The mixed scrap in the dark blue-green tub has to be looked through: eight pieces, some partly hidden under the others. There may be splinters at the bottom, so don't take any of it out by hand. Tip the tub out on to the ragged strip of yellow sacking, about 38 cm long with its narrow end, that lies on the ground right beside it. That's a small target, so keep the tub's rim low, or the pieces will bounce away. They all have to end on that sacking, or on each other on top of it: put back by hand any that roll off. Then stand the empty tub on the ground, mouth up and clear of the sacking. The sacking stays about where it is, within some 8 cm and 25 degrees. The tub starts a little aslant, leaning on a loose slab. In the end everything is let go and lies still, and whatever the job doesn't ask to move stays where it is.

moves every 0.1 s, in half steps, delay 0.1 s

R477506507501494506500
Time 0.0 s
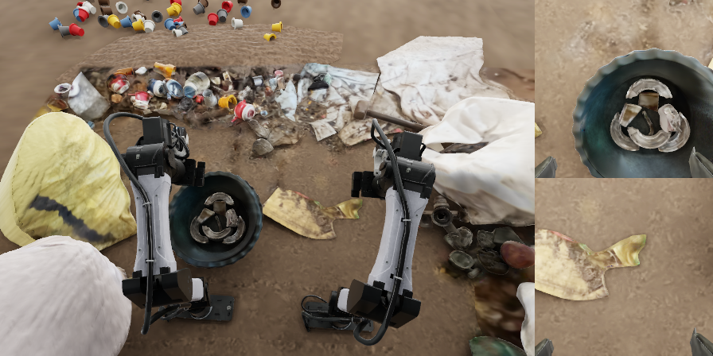C556 R571668361504590544600500491092 L442667369503588547600499494092

R455514513499488510500
R432520520500482516494
R416522526502478520494
R411524527501478524500
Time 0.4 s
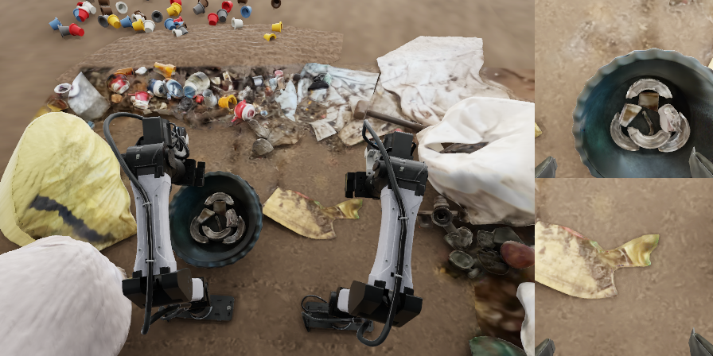C556 R565671362498590543600504498089 L442667369503588547600499494092

R430516518500484520500
R430516518500484520494
R422518521501482522494
R410522523501478524500
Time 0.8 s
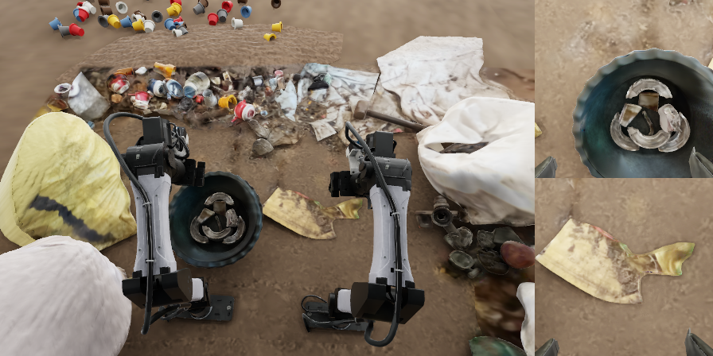C556 R553674366486589542599512508083 L442667369503588547600499494092

R429518516498482520500
R429516516498482520495
R422518519499480522495
R408522521499476524500
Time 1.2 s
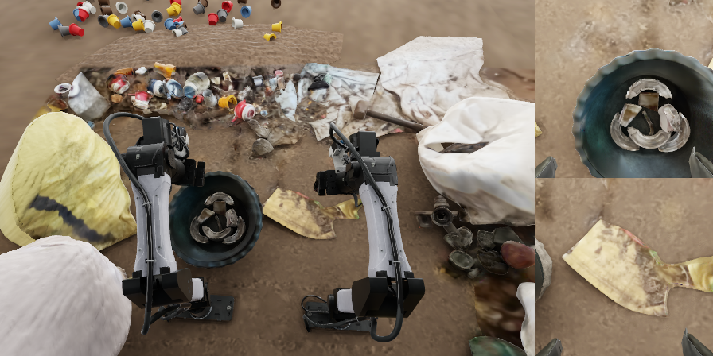C556 R542677369473588540596520519079 L442667369503588547600499494092

R427518515496482521500
R429516512496482521495
R421516515499480522495
R408522519499476524500
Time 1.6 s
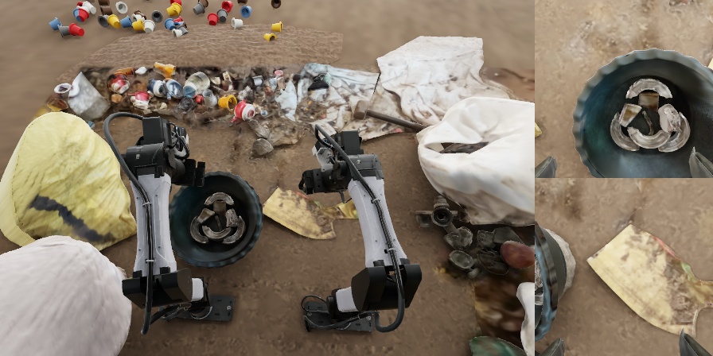C556 R531681373462585537591529529075 L442667369503588547600499494092

R427518511496482521500
R429518508494482521500
R423516511497480523500
R409522517497476525500
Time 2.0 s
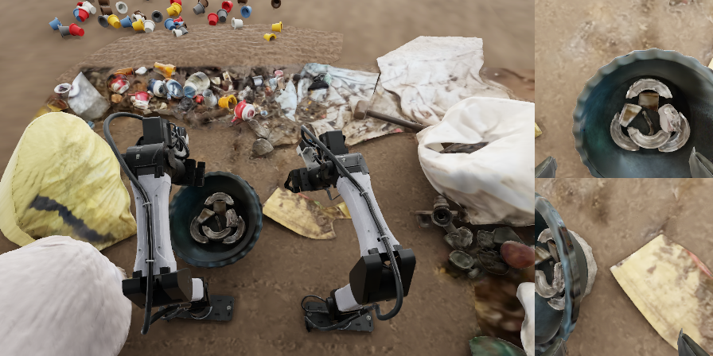C556 R520684376451581533585536538074 L442667369503588547600499494092

R429520508494480521500
R428522505494480521500
R423522509497478523500
R414528508495474523500
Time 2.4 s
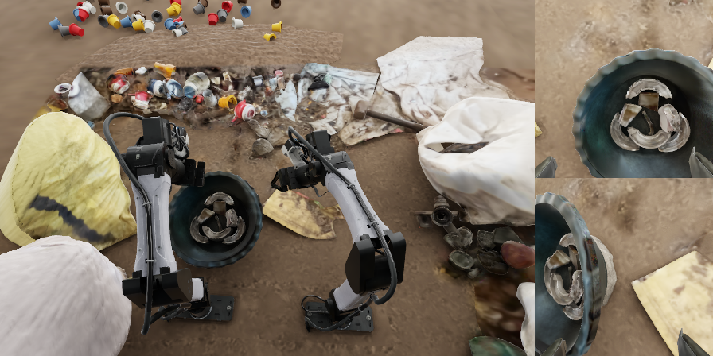C556 R509688379441576527577544546074 L442667369503588547600499494092

R432528502492478519500
R444526501494486515500
R452522500497490512500
R456524499497492510500
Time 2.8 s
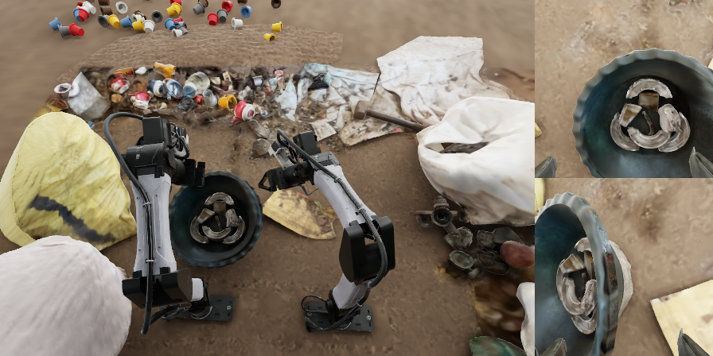C556 R499693382433571521569549553074 L442667369503588547600499494092

R461526497495494507500
R468522498495496505500
R471516497495496505500
R476514499496496504500
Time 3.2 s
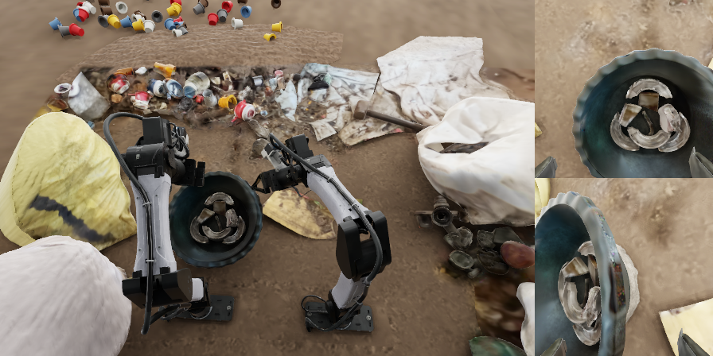C556 R494697382431570519567551554074 L442667369503588547600499494092

R478514499496496504500
R478514499496496504500
R477514497496496504500
R481512496496498504500
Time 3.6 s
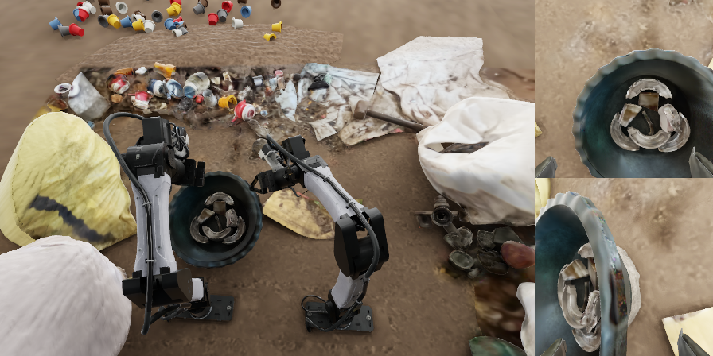C556 R492698383431570519566552554074 L442667369503588547600499494092

R485508496
R487504495
R489504495
R489504495
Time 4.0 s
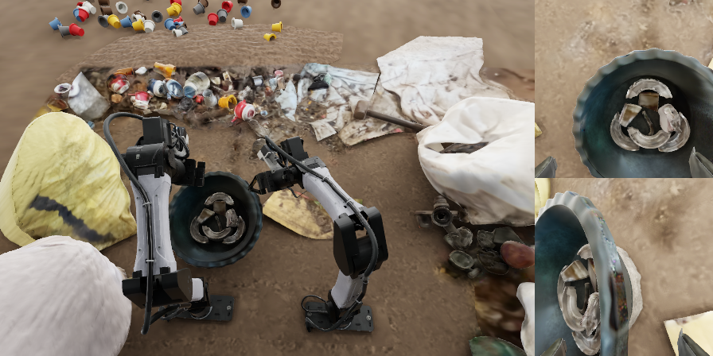C556 R491699383430569518566552554074 L442667369503588547600499494092

R489504495
R491502495
R494500497
hold
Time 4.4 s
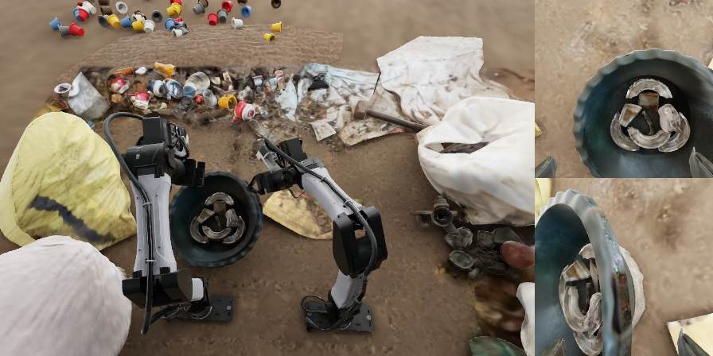C556 R490700382430569517565553554074 L442667369503588547600499494092

hold
hold
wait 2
R492506503
R482514504
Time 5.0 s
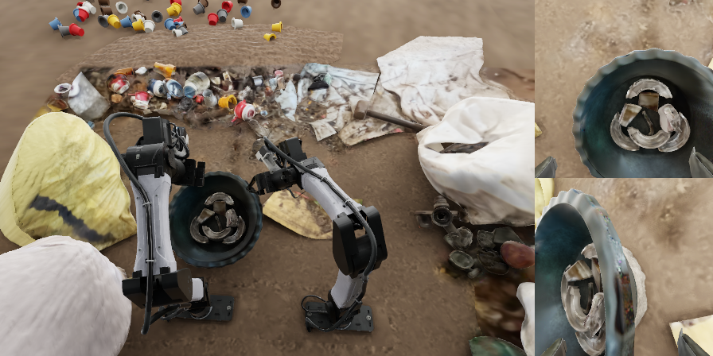C556 R490700382429568517565554554074 L442667369503588547600499494092

R468528504498498500500
R464536502
R474530501494502499500
R478526503496504498500
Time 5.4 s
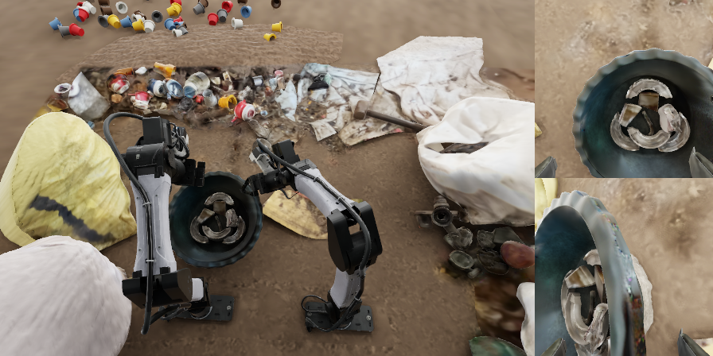C556 R484703383428567515563555556074 L442667369503588547600499494092

R483520506
R482522504
R488524503497504494500
R493520507497504494500
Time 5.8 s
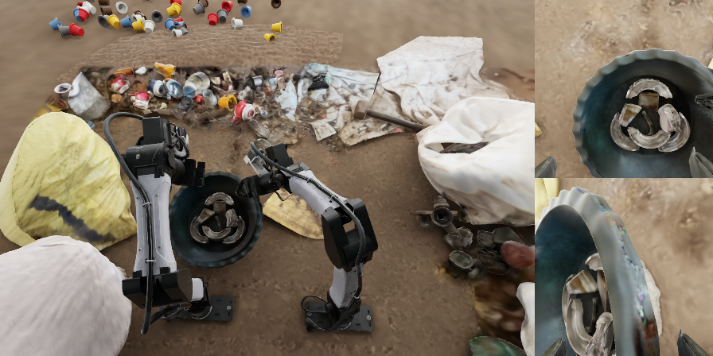C556 R480706383427566514562556555074 L442667369503588547600499494092

R493516509500504496500
R491512511502504498500
R491510511504504498500
R493510509502504496500
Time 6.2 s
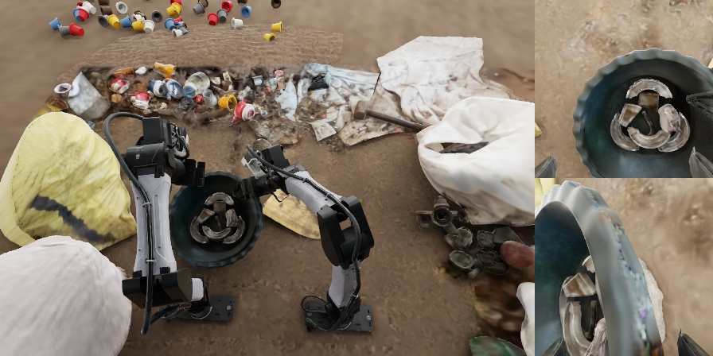C556 R477708383427567514562557555074 L442667369503588547600499494092

R499510506501504494500
R503506508502504496500
R505502509504504496500
R505502509504504496500
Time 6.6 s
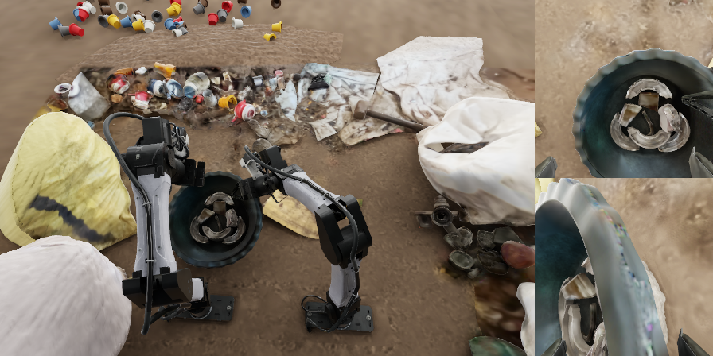C556 R476710383427567513562557554074 L442667369503588547600499494092

R505502509504504496500
R505500509504504496500
R505500507502504498460
R503498506502502498460
R500498504502502500460
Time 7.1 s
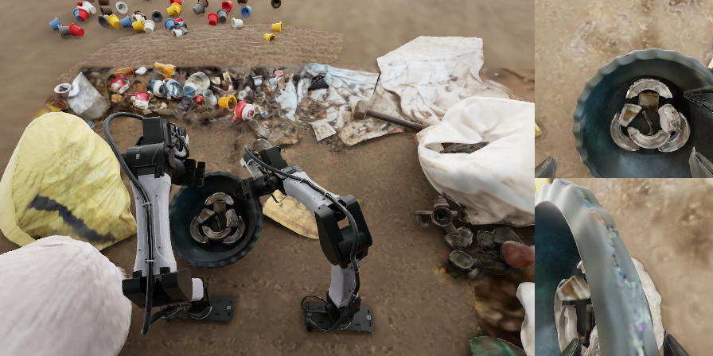C556 R477710384428568515564555554044 L442667369503588547600499494092

R500496502502502500466
R496494498500498502476
R498496502498502502481
R498496502496504502481
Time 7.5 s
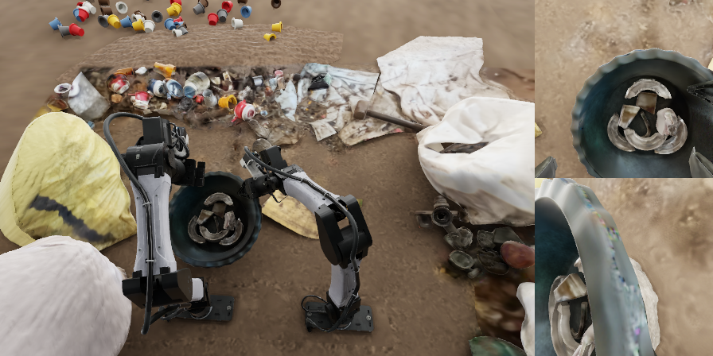C556 R477710384429569515563553556021 L442667369503588547600499494092

R498496502494506503481
R498496502494506503490
R498496502496506502490
R498496502496504502490
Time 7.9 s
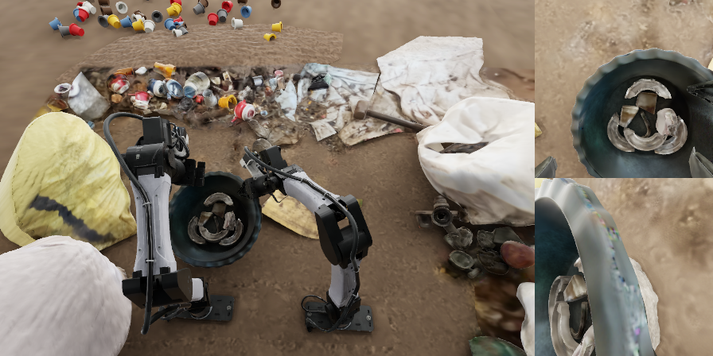C556 R477710384429569515563554556021 L442667369503588547600499494092

R498496502
R498496502
R498496502
R498496502
R498496502
R504482504
R511470507498504500490
R525444511502506500490
R536420514
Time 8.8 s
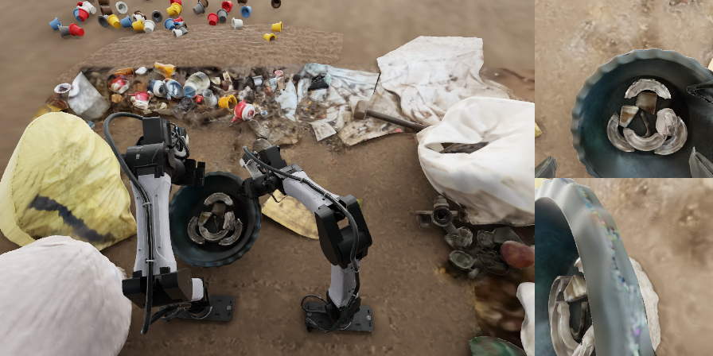C556 R477710384430570515565553555021 L442667369503588547600499494092

R560388527508504501490
R579360541517504504490
R560370543523502509490
R563356553532500512490
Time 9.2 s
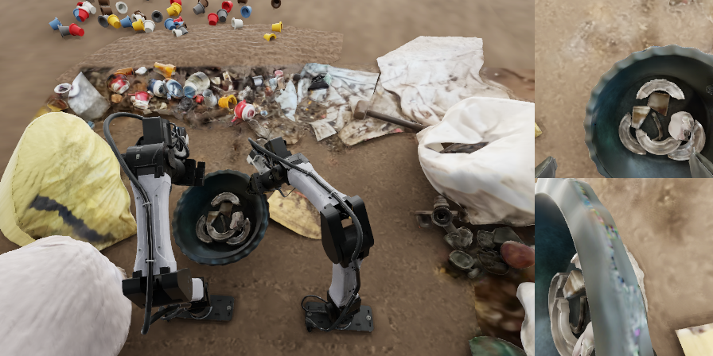C556 R486706384437577512571551549021 L442667369503588547600499494092

R570342548534496514490
R553354540530494517490
R543362537535490520490
R529368521531486521490
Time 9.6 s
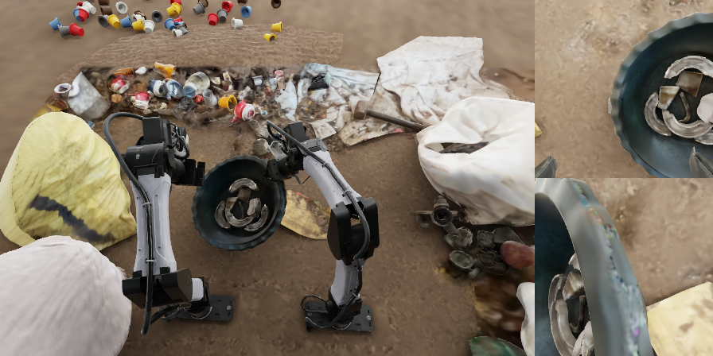C556 R500697392445581521578541548021 L442667369503588547600499494092

R534372516529484521490
R543372521532484518490
R545374527536484518490
R547376525536484516490
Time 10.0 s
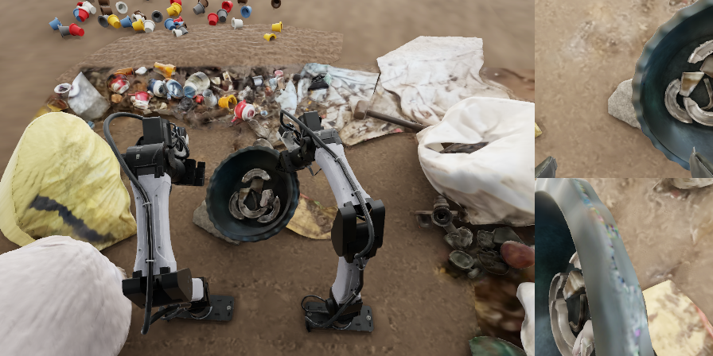C556 R511690397450582527580533550021 L442667369503588547600499494092

R545382521536484516490
R545384521538484516490
R545386521538484514490
R547386521538484512490
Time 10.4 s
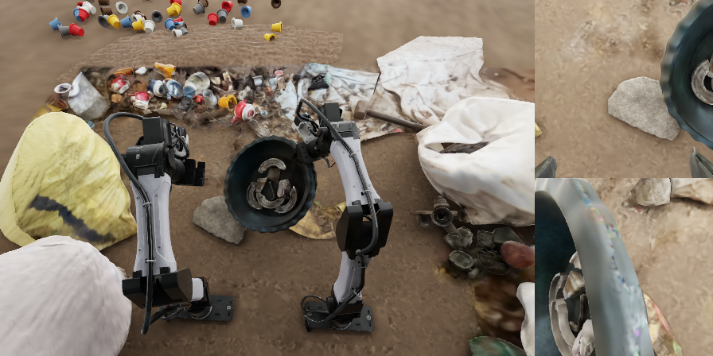C556 R525685402455582535582524552021 L442667369503588547600499494092

R547388521539482509490
R547388523541482509490
R549392522541484507490
R549392522541484505490
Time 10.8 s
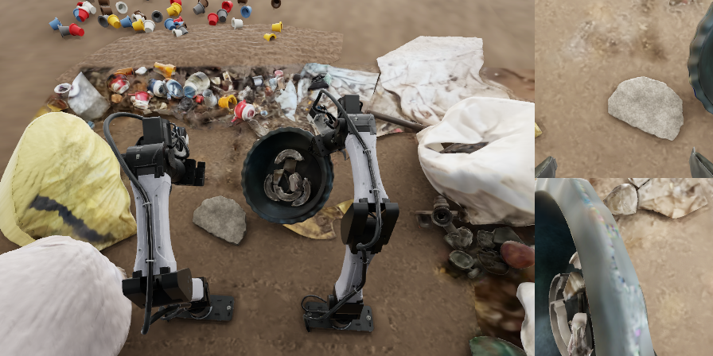C556 R538680408459581542583514554021 L442667369503588547600499494092

R551392522543484503490
R549398524545482503490
R550402528544482501490
R544406529544482501490
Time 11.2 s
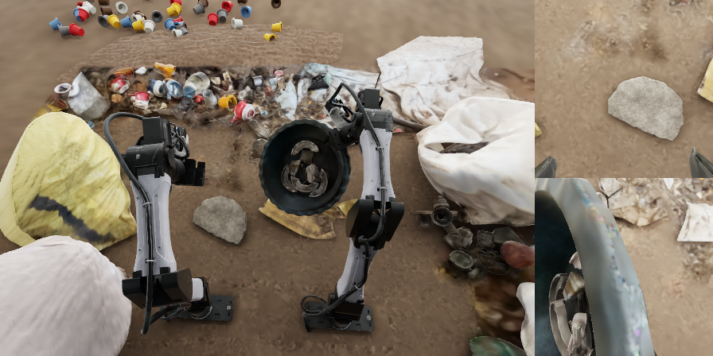C556 R551677414465580549584503554021 L442667369503588547600499494092

R522408519541482503490
R510414515539482503490
R502416514539482503490
R500416516539482503490
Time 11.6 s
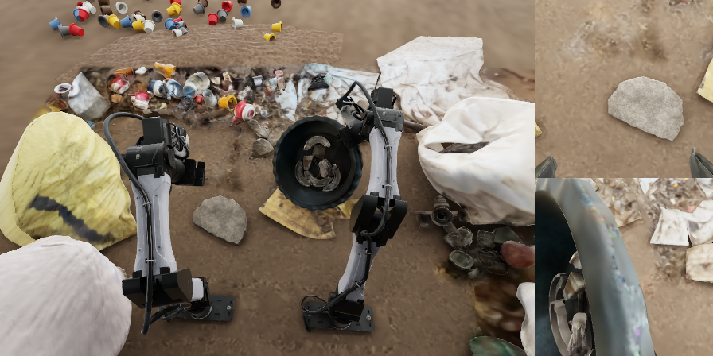C556 R560677419469578555583494555021 L442667369503588547600499494092

R501422512535482506490
R498432504529484507490
R494436503527484507490
R490432501527484507490
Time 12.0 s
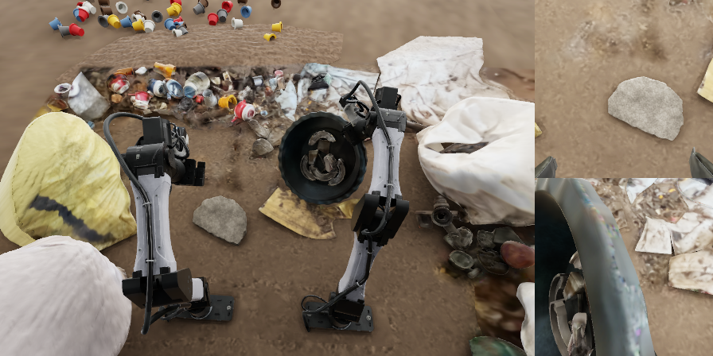C556 R564676422472575560583487555021 L442667369503588547600499494092

R490432499527484507490
R492434501527484507490
R494434501527484507490
R489430495525484507490
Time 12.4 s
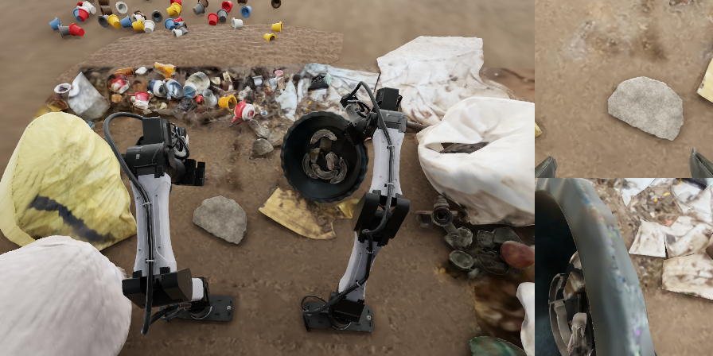C556 R566677424473574562582485555021 L442667369503588547600499494092

R483428494523484509490
R479426492523484509490
R477426493523484509490
R477422491523484509490
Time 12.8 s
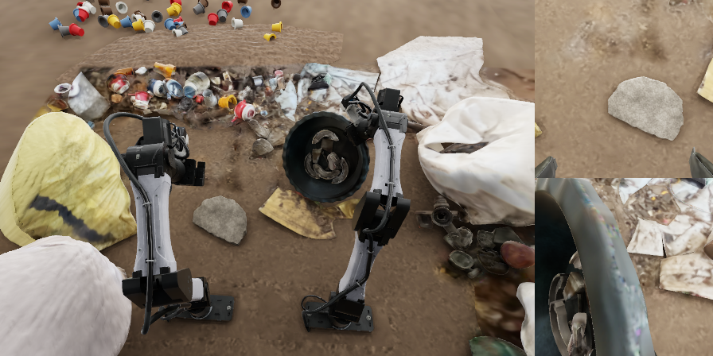C556 R567678425473574562582484555021 L442667369503588547600499494092

R479422490525484509490
R479424490523484509490
R479428490521486510490
R476434485517488508490
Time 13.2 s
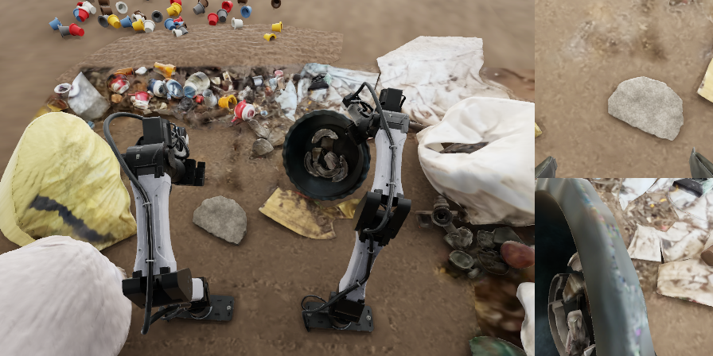C556 R567677425471571564581483556021 L442667369503588547600499494092

R476438487515490506490
R478446488513494507490
R485460494509496505490
R492482499
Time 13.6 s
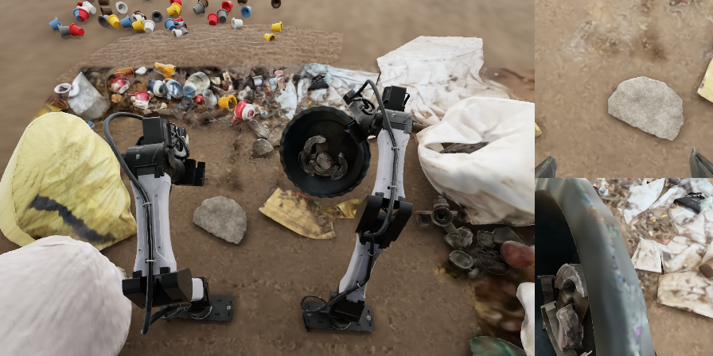C556 R565670424466567566579482559021 L442667369503588546600499494092

R498504504
R502520504494502501490
R502520504494504501490
R502520504494504501490
